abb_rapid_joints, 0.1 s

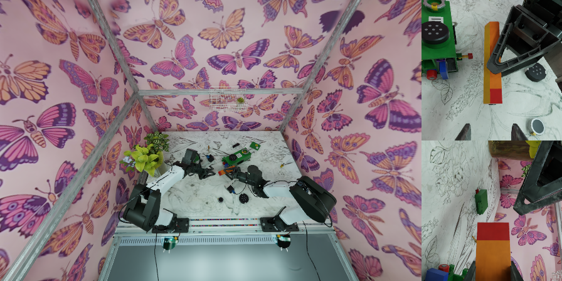R joints 37 87 23 47 -22 -97, 268 -17 133, 47 84 -27, 13 23 96, 29. L joints -22 81 48 -20 47 32, 260 65 154, 10 -83 -55, -95 -24 18, 37. Camera -114 77 889, 65 0 -76, -1 -100 0
T_ROB_R: MoveAbsJ [37.1,86.6,22.6,47.5,-22.4,-97.1], vmax, fine, tool0;
T_ROB_R: g_MoveTo 28.8;
T_ROB_L: MoveAbsJ [-22.5,80.9,47.6,-19.7,46.9,31.7], vmax, fine, tool0;
T_ROB_L: g_MoveTo 36.6;

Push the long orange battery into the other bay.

T_ROB_R: g_MoveTo 0.0;
T_ROB_L: MoveAbsJ [-25.6,83.4,47.0,-14.7,44.8,27.8], vmax, fine, tool0;
T_ROB_L: g_MoveTo 36.7;
